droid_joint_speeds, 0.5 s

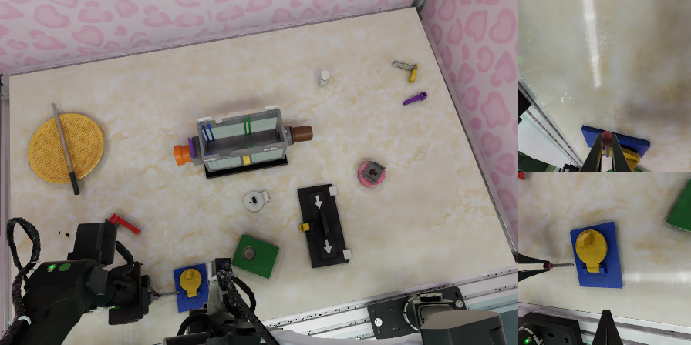R joints 83 109 75 -35 15 92, 99 115 73, 28 31 -91, -16 -92 -37, 0. L joints -8 81 36 -55 18 -97, 146 229 35, -22 -28 -94, 98 -2 -22, 8. Camera 156 3 767, 27 -6 -96, -21 -98 0

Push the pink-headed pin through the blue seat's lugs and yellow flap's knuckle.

[0.00, 0.00, 0.00, 0.00, 0.00, 0.00, 1.00, 0.00, 0.00, 0.00, 0.00, 0.00, 0.00, 1.00]
